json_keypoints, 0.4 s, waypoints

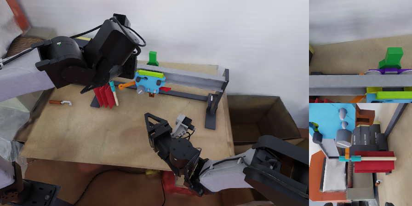R 263 33 125, 75 65 -6, -2 -7 -100, 50. L 361 115 295, 85 -3 -53, -5 -100 -2, 36. Camera -49 -39 673, 57 10 -81, 17 -99 0
{"right": {"points": [172.0, -45.3, 132.0, 263.3, 35.3, 159.8, 261.9, 30.8, 90.3]}, "left": {"points": [259.3, 118.9, 358.8, 359.6, 87.2, 294.7, 362.5, 143.2, 295.9]}}

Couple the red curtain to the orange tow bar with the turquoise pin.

{"right": {"points": [173.5, -48.3, 141.5, 260.9, 34.0, 176.2, 261.9, 32.8, 106.5]}, "left": {"points": [231.8, 192.2, 279.0, 336.3, 158.5, 224.0, 339.1, 210.2, 222.1]}}
